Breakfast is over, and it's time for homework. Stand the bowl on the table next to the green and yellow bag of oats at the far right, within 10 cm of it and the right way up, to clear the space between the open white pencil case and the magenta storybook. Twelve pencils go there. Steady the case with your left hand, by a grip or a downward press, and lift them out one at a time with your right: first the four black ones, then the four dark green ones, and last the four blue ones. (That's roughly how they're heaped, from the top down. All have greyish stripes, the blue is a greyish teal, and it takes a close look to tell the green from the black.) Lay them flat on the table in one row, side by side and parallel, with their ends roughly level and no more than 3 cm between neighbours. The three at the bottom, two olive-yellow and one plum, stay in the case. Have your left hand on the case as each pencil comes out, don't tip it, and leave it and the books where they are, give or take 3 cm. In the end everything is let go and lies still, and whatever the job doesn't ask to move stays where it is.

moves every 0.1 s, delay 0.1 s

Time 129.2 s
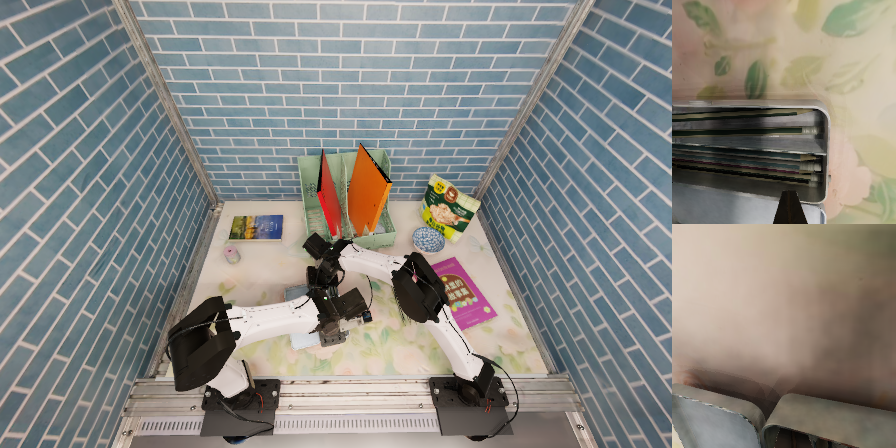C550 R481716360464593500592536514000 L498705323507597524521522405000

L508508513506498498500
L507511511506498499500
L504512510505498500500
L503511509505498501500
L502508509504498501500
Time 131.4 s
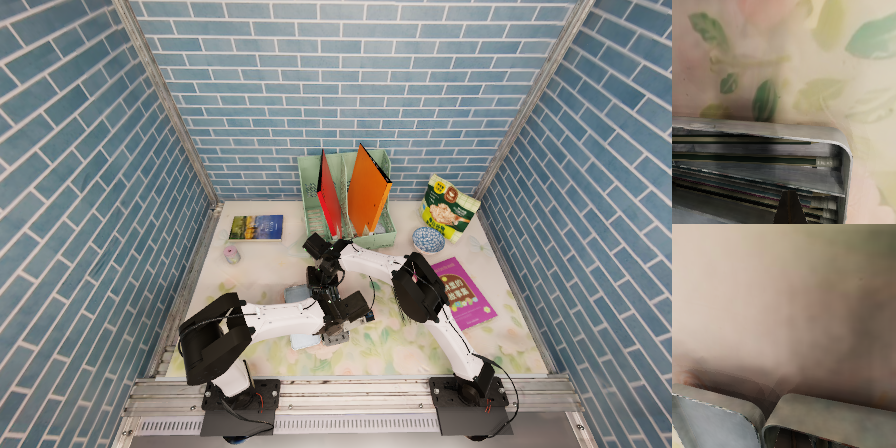C550 R481716360464593500592536514000 L500710326507596529523526406000

L500506500499500502500
L500504500499500502500
L499505499
L498507499498500503500
L498507499498500503500
L498507499498500503500
L498506498498500503500
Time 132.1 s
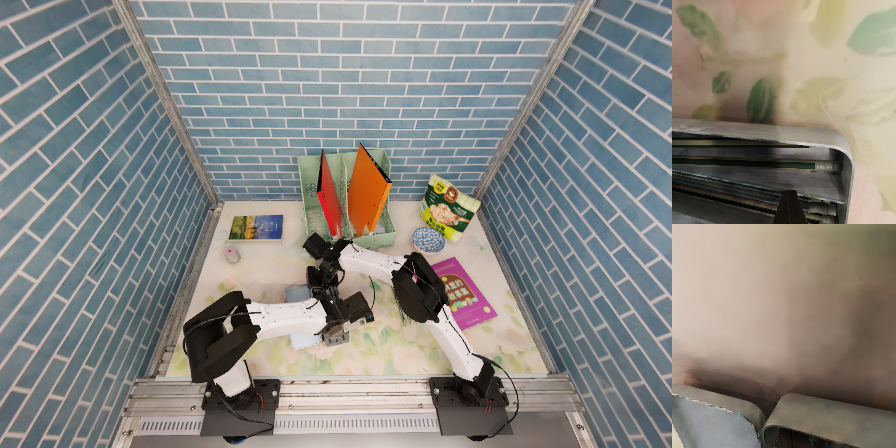C550 R481716360464593500592536514000 L500712326506596528523526406000

L498506499499500503500
L498506498499500503500
L498506499
L498507499498500503500
L498506499498500503500
L498506499498500503500
L498506499
L498506499
L498506499
L499506498
R500500498499500501500 L499506498
R499500496498500501500 L498506498
R499500495497499501500 L498506498
R499500494497499501500 L498506498
R500500495497499501500 L498507498
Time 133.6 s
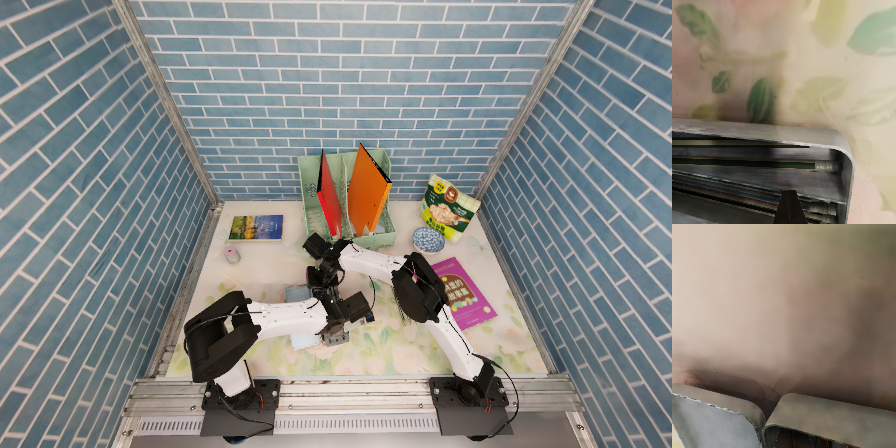C550 R481716360463593500592536514000 L500712326505596528523526406000

R500500495 L498506499
R500500495 L498506499
R499500494 L498506498
R500501495 L499506498
R500500495 L499506498
R500500496 L498506498
R501501496 L498506499
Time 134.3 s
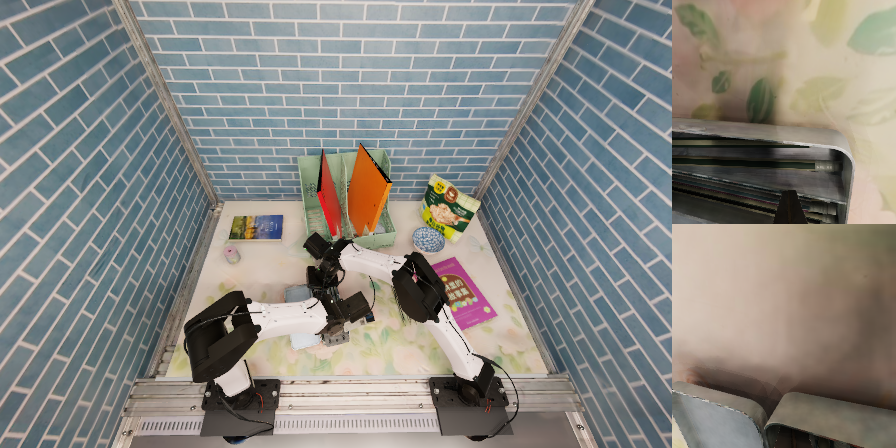C550 R480716360462593498592538514000 L500712326505596528523526406000

R501501497 L498506499
R501501497 L498506498
R501501497 L499506498
R501501497 L498506498
R501501497 L498506499
R501501497 L498506498
R501501498 L498506498
R501501498 L498506498
R501501498 L498506499
L498506498
R500501497499500500500 L498507498
R500501495497500500500 L498506498
R501501493497499500500 L498506498
R501501492496499500500 L498506498
R501501492496499500500 L498506498
R501501492496499500500 L498506499
R501501492496499500500 L498506499
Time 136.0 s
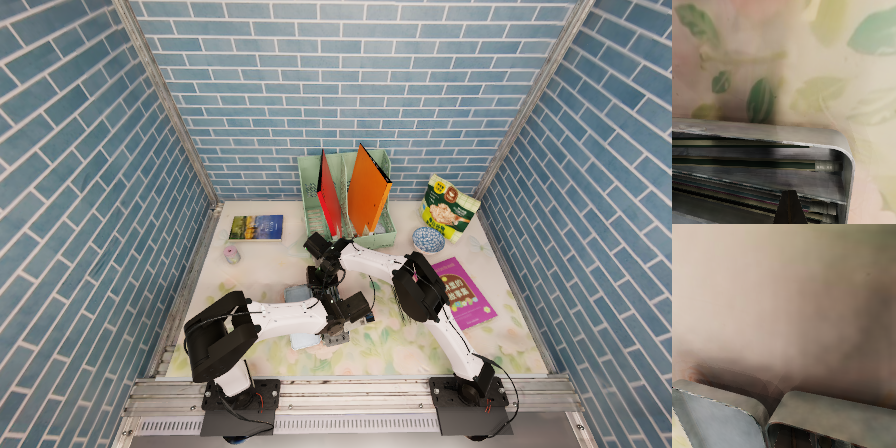C550 R480716359462592497591538513000 L500712326505596528523526406000

R501501492497499500500 L498506498
R501502492497499500500 L499506498
R501502493497499500500 L499506498
R501502493 L498506498
R501502493 L498506499
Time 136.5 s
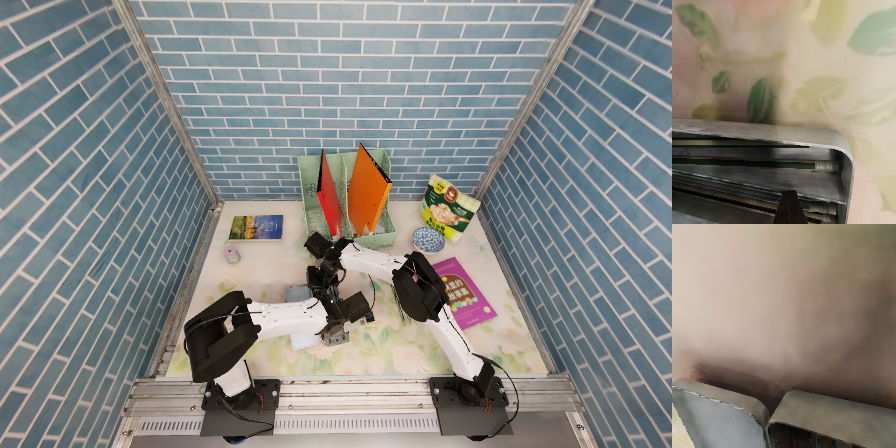C550 R480716359461592497591539513000 L500712326505596528523526406000

R501502493 L498506499
R501502493 L498506498
R502502494 L499506498
R502502494 L498507498
R502502495 L498507498
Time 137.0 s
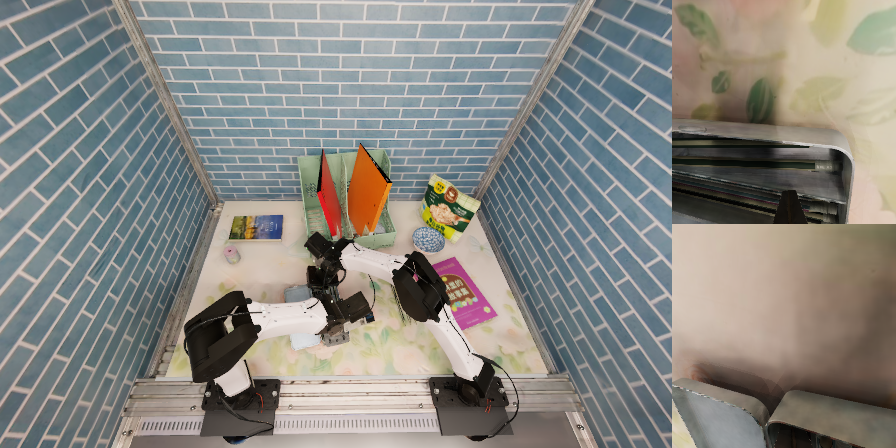C550 R480716359460592496591540513000 L500712326505596528523526406000

R502502495 L498506498
R502502496 L498506498
R502502496 L498506499
R503502496 L498507499
R503502497 L498506498
R503502497 L498506498
R503502497 L498507498
R503502497 L498507499
R503502497 L498506499
R503502498 L498506499
R503502498 L498507499
R502502498 L498507499
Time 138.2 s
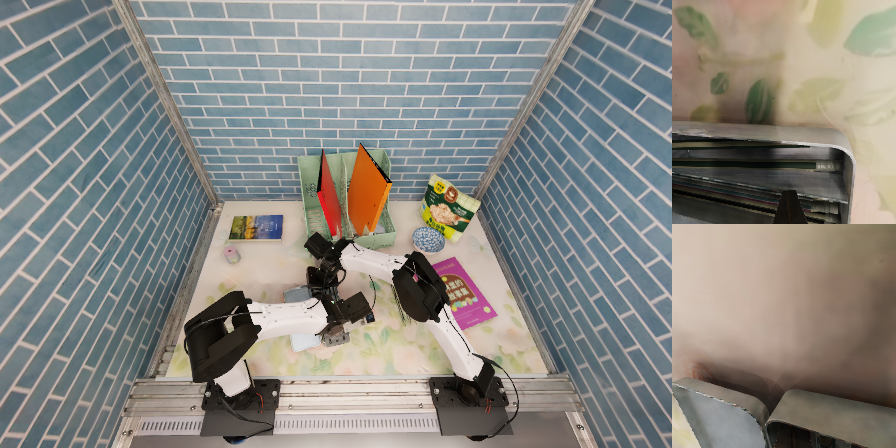C550 R480716358460591495591540513000 L500712325505596527522526406000

R502502499 L498506499
R502501499 L497506499
R502502499 L498506499
R503501499 L498506499
R502501499 L497506499
R502501499 L498506499
R502502499 L498506499
R502500499 L497506499
R502498498 L497506499
R503496498 L498506499
R503494498 L498506499
R503491498 L497506499
R503489499 L497506499
R502488502502501500500 L497506499
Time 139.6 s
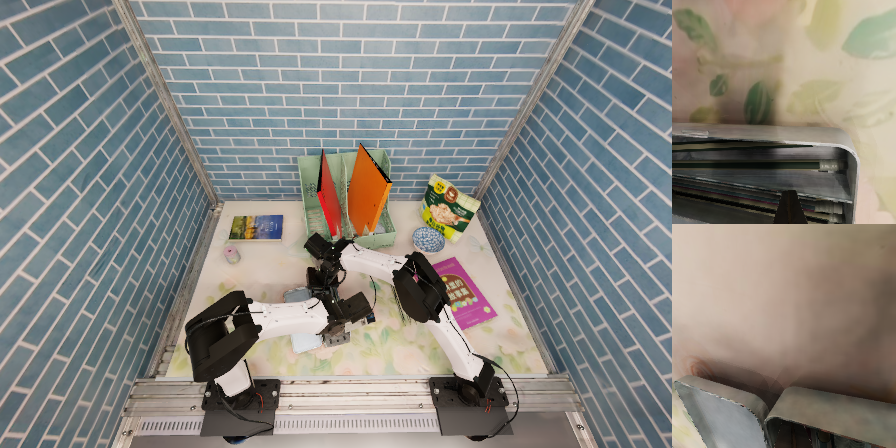C550 R481715355462592492591539513000 L500712325506596527522525406000

R502486503 L496506499
R499488515506503502500 L496506499
R495488531510505506500 L496506499
R492488538513505507500 L496506499
R491488542514506507500 L496506499
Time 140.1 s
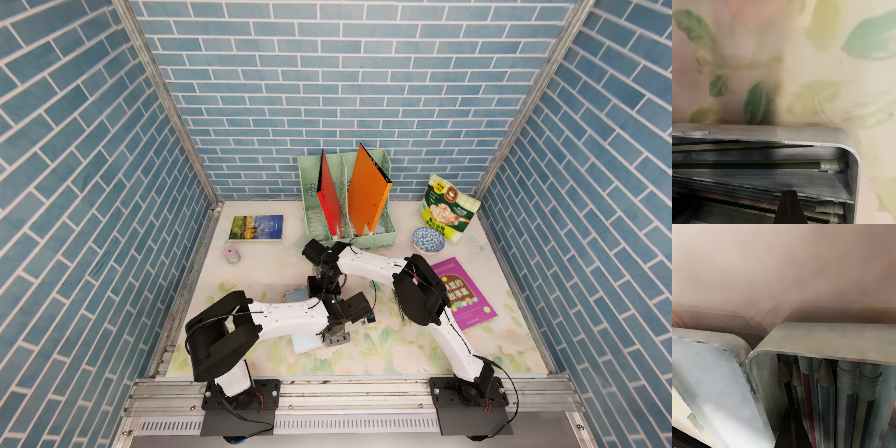C550 R483715346467593481593535513000 L500712325505596527522525406000

R491488543515506507500 L496506499
R491487543515506507500 L496506499
R489487540515505508500 L496506499
R489487539514505508500 L496506499
R490489536514505507500 L496506499
R487489526511503507500 L496506499
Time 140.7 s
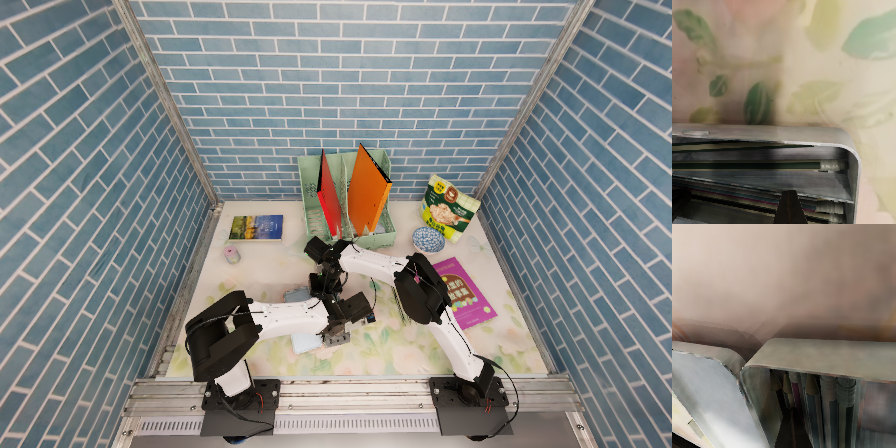C550 R484715352466593488593535511000 L500712325506596527522525406000

R485491514508501506500 L496506499
R485491505504499506500 L496506499
R488492502502499505500 L496506499
R491494500501499504500 L496506499
R494497497500499503500 L496506499
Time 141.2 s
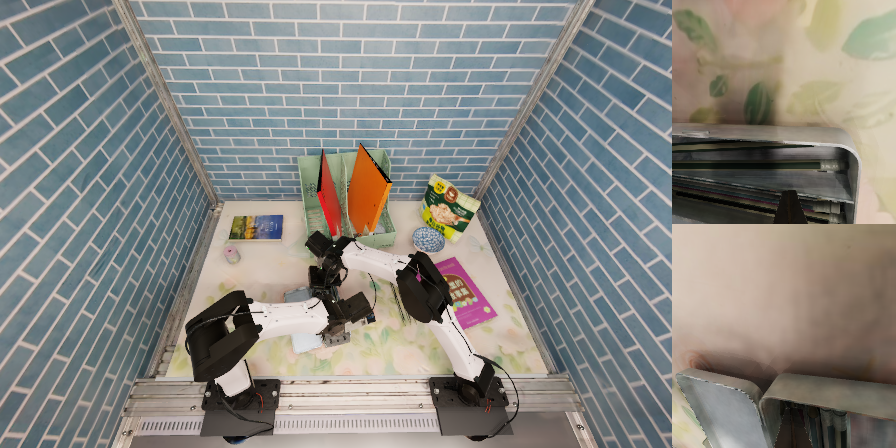C550 R482713358463593496592538512000 L500712325506596527522525406000

R496498496 L496506499
R498500495 L496506499
R500501495 L496506499
R502503496 L496506499
R502503497 L496506499
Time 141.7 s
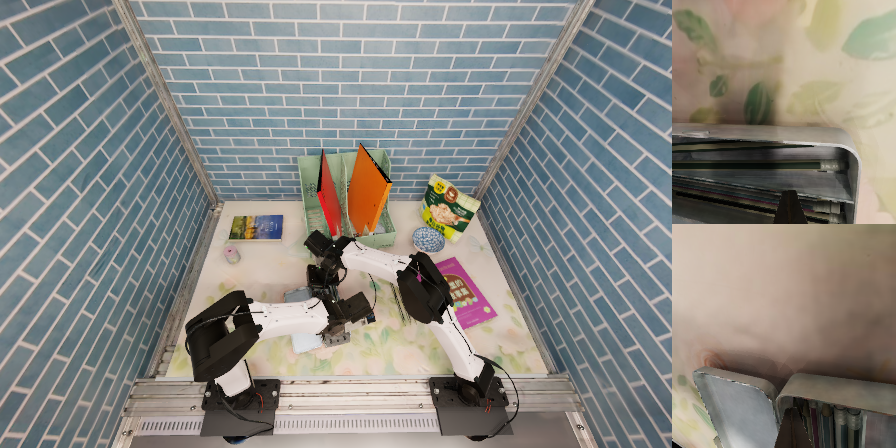C550 R481712357461592496591540513000 L500712325506596527522525406000

R503504497 L496506499
R503504498 L496506499
R503503498 L496506499
L496506499
L496506499
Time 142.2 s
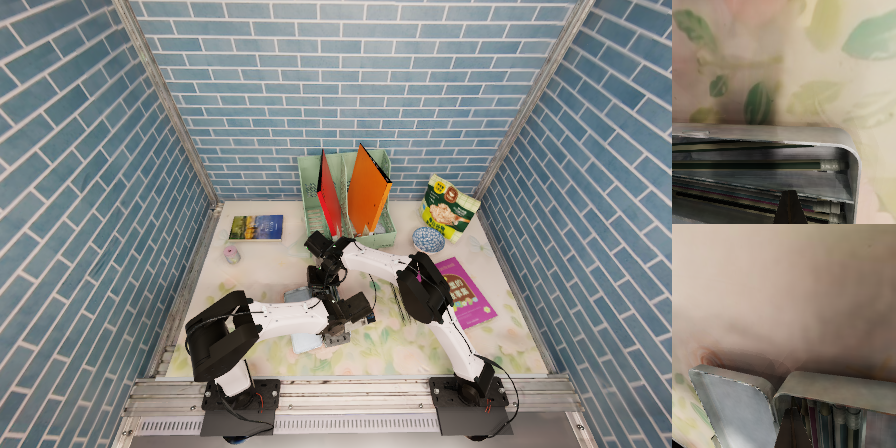C550 R481712357461592495591539513000 L500712325505596527522525406000

L496506499
L496506499
L496506499
R500502501 L496507499
R499505502 L496508499
R499508502 L497509499
R499510503 L497510499
R498512503 L497510499
R498515503 L497511499499500503500
R499516501 L497511499499500503500
R499518501499500498500 L497512500499500503500
R500517500 L497512499
R500516501 L497512499
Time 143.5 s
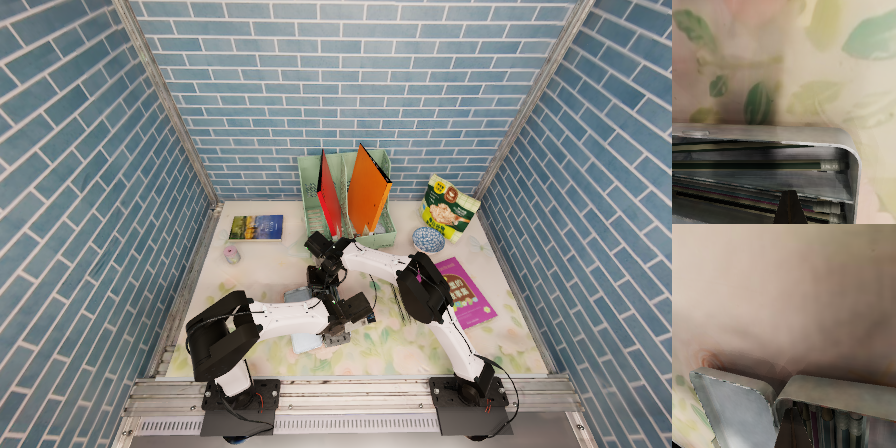C550 R481713357460592496591540513000 L500712325505596527522526406000

R500516501 L497512499
R500516501 L497512499
R500516502 L497512499
R500515502 L497512499
R499512502 L497512499
R499505501 L497512499
R501503500 L497512499
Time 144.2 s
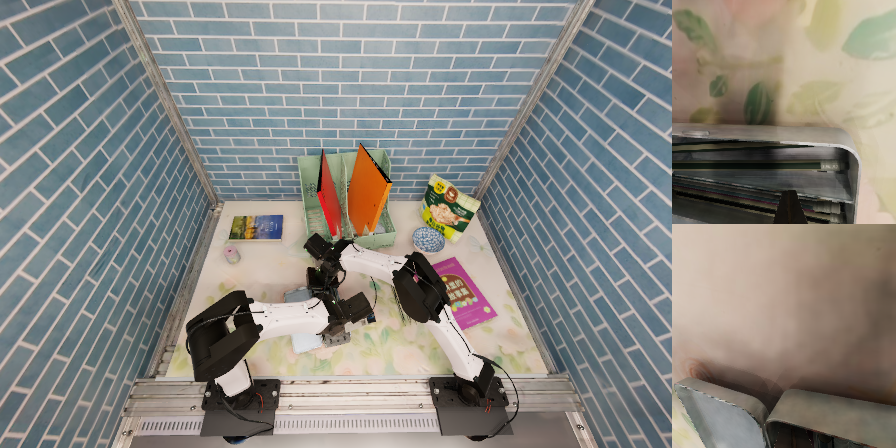C550 R480716358461592495591539513000 L500712325505596527522526406000

R502501500 L497512499
L497512499
L497512499
L497512499
L497512499
L497512500
L497512499
R501501498499499500500 L497513499498500503500
R500501496498499500500 L497515500498500503500
R500501495497499500500 L497516500498500503500
R500501494496499500500 L498516500498500503500
R501500494497499500500 L497517500498500503500
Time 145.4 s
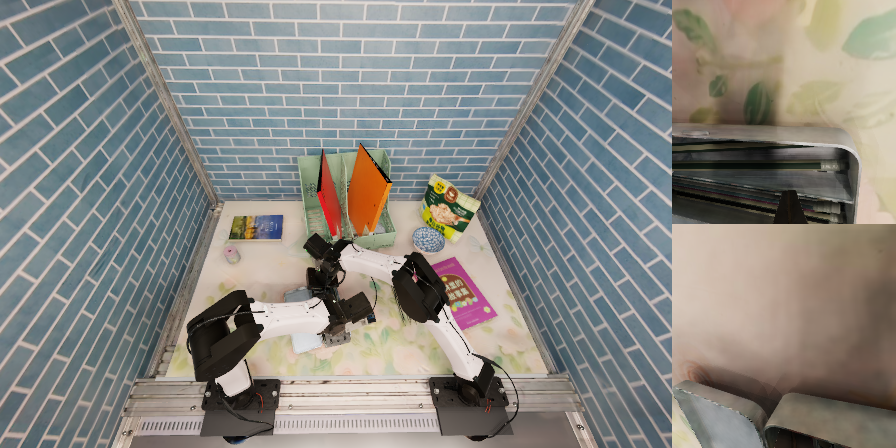C550 R480716358462592495591539513000 L500712325505596527522526406000

R500499494497499501500 L498516500
R500497494497499501500 L498516500
R500495494 L498516500
R500493494 L498515500
R500491494 L498515500
R501489494498499502500 L498515500
R500488494 L498516500
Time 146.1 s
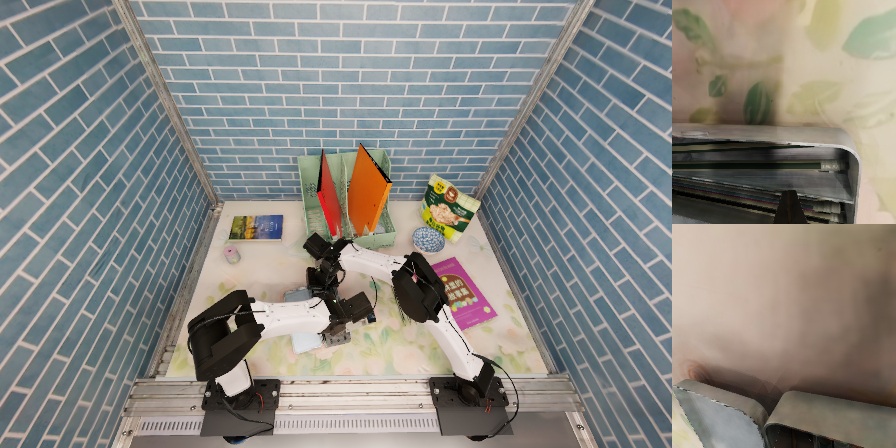C550 R480716357462592494591538513000 L500712325504596527522525406000

R501487494 L498516499
R501485494 L498516499
R503484495499499501500 L498516500
R504483495500499501500 L497516500
R506482495500500500500 L497516500
R508481495501500499500 L498516500
R510481496501500498500 L498516499
R512481496501501497500 L497516499
R512483497502501497500 L498516500
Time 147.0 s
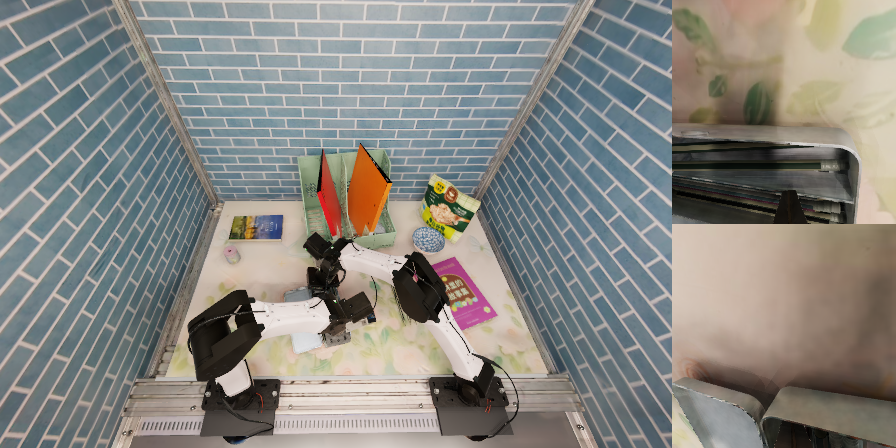C550 R481715357464593495592537513000 L500712325504596527522525406000

R513484497502501496500 L497516499
R512485498502501496500 L497516499
R513486500503501496500 L497516500
R513487500503501495500 L497517499
R511487501504501496500 L497517499
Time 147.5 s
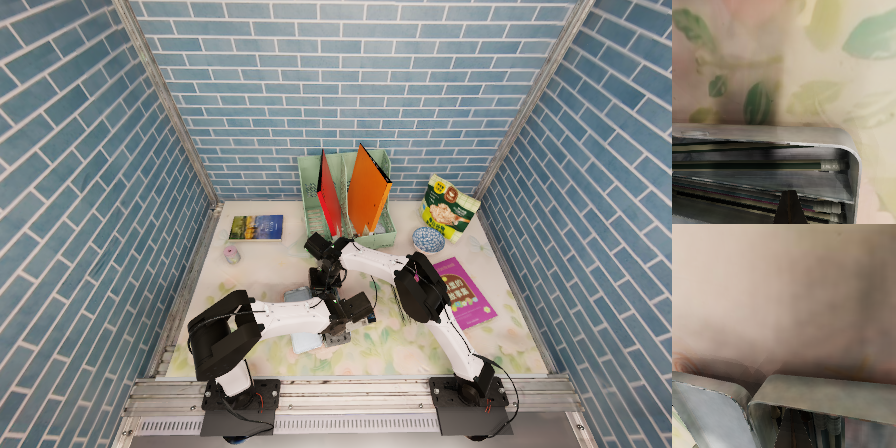C550 R484715356468594495594533512000 L500712325504596527522525406000

R511487501503501497500 L497517499
R510487501503501497500 L497516500
R510487500502501498500 L497516499
R509487501502501498500 L498516499
R509487500502501498500 L497516500
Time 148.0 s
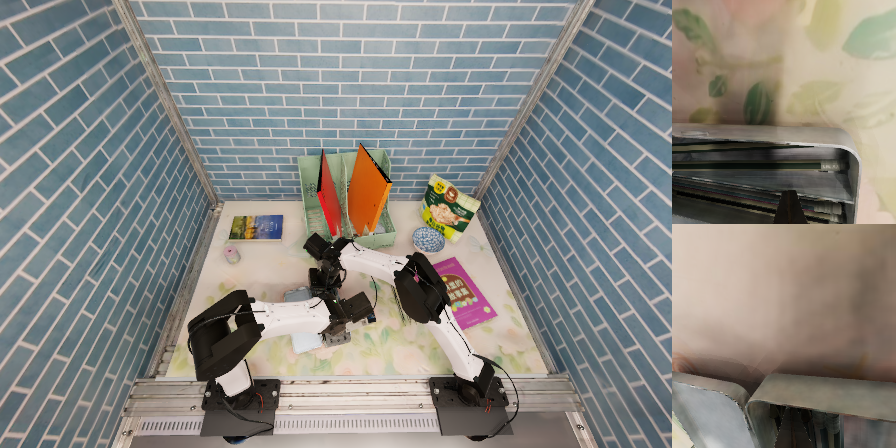C550 R484715356469595495594532512000 L500712325504596527522525406000

R509487501502501498500 L497516499
R508489501502501498500 L497516499
R504492502 L497517499
R500496501 L497517499
R497498502 L497517499
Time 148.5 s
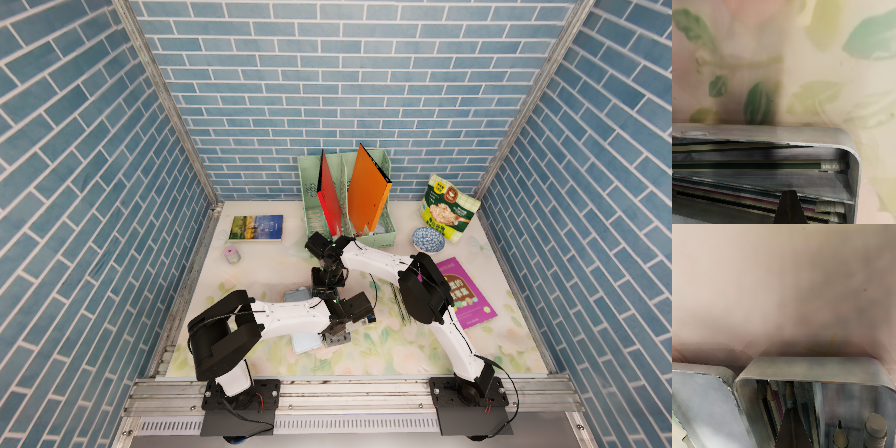C550 R488713356473596496596527512000 L500712325504596527522525406000

R495498502501500503500 L497517499
R495497502501500503500 L497517499
R494496502501500503500 L497516499
R495497502 L497516499
R496498501 L497517499
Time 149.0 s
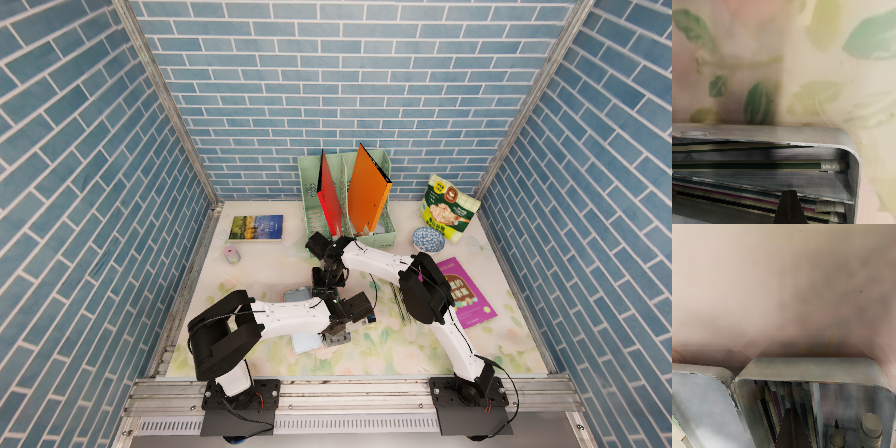C550 R487712356472596497595528512000 L500712325504596527522526406000

R497498501 L497517499
R498499500 L497516499
L497517499
L497517499
R492499502500499504500 L497517499
R485498503501499507500 L497516499
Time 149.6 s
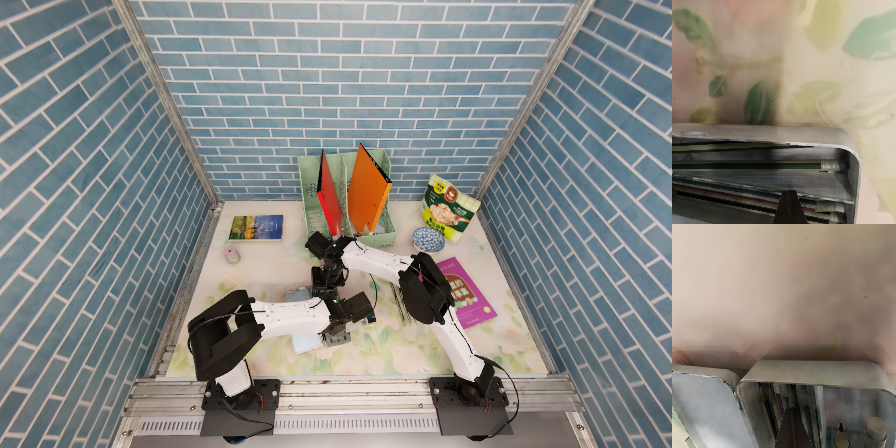C550 R486712356470595498595530512000 L500712325504596527522526406000

R486499503501499507500 L497517499
R485501504501499507500 L497517499
R485503503500498507500 L497517499
R487505502499498506500 L497516499
R491510500499499503500 L497516499
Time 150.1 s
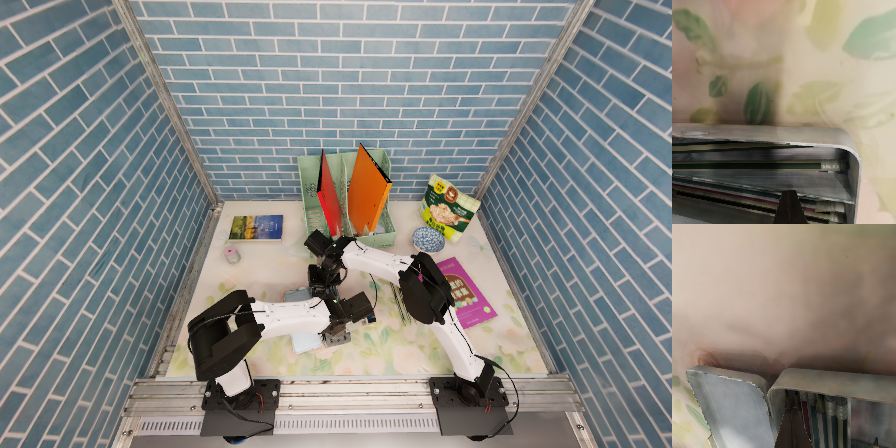C550 R482710358462593499592537514000 L500712325504596527522526406000

R495514500 L497516499
R497516500 L497517499
R498519499497499499500 L497517499
R499523498497499498500 L497516499
R499525498497499498500 L497517499
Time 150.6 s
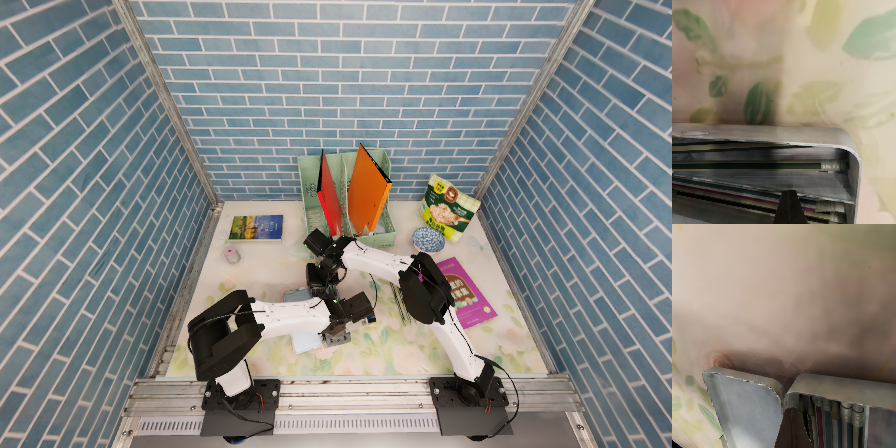C550 R480710358460591499590540514000 L500712325504596527522526406000

R499526498497499498500 L497517499
R500526498497499497500 L497516499
R501527497496499497500 L497517499
R502526497497500497500 L497517499
R502525498497500497500 L497517499
